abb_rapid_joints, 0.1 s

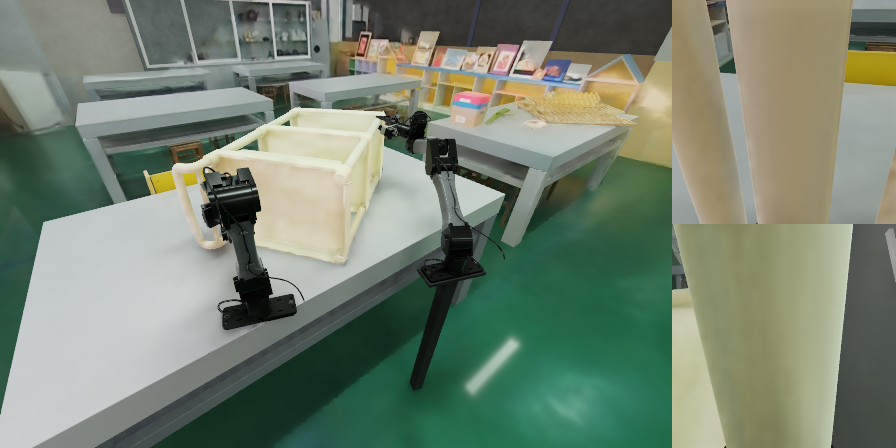R joints -11 143 127 44 -62 -66, 640 -283 328, 58 78 22, -12 -19 97, 31. L joints 8 79 18 57 -29 -3, 350 443 174, 80 59 -7, 59 -81 0, 18. Camera -562 248 664, 79 -22 -56, -27 -96 0
T_ROB_R: MoveAbsJ [-10.9,143.5,126.6,44.1,-62.3,-65.6], vmax, fine, tool0;
T_ROB_R: g_MoveTo 31.2;
T_ROB_L: MoveAbsJ [7.7,79.3,18.5,56.7,-28.5,-3.1], vmax, fine, tool0;
T_ROB_L: g_MoveTo 17.7;

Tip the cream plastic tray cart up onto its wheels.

T_ROB_R: MoveAbsJ [-9.3,143.4,126.6,44.8,-67.9,-65.2], vmax, fine, tool0;
T_ROB_R: g_MoveTo 0.0;
T_ROB_L: MoveAbsJ [6.4,80.6,19.9,52.7,-22.6,2.1], vmax, fine, tool0;
T_ROB_L: g_MoveTo 0.0;
